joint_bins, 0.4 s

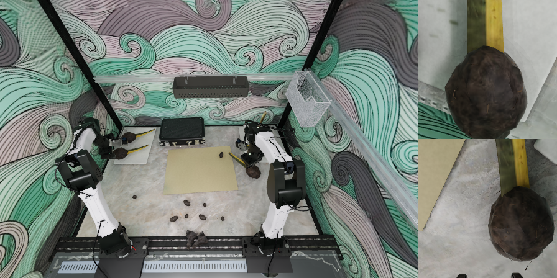R joints 6 106 88 -72 1 -29, 344 -273 123, 1 -1 -100, 57 -82 2, 29. L joints 23 128 115 -61 7 98, 466 481 104, 29 -1 -96, -93 -26 -27, 93. Camera -128 -67 880, 65 0 -76, -1 -100 -1

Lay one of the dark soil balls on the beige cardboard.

102 108 109 143 111 95 165 128 128 128 128 128 128 255
